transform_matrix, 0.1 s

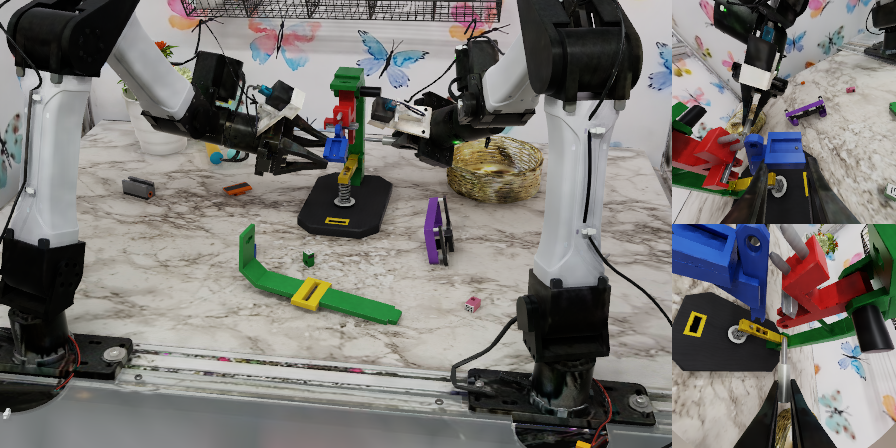R 430 -93 135, 56 68 -48, 68 -4 73, 12. L 357 18 143, 6 -97 -22, -89 5 -45, 34. Camera -722 -154 617, 87 12 -48, 14 -99 0
right matrix: -0.474 0.682 0.557 0.430 0.733 -0.044 0.679 -0.093 0.488 0.730 -0.479 0.135; gripper: 0.012
left matrix: -0.452 -0.890 0.061 0.357 -0.227 0.048 -0.973 0.018 0.862 -0.454 -0.224 0.143; gripper: 0.034

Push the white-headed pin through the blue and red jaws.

right matrix: -0.475 0.681 0.557 0.430 0.733 -0.045 0.679 -0.093 0.487 0.731 -0.478 0.136; gripper: 0.000
left matrix: -0.419 -0.907 0.051 0.363 -0.239 0.056 -0.969 0.018 0.876 -0.418 -0.240 0.128; gripper: 0.024
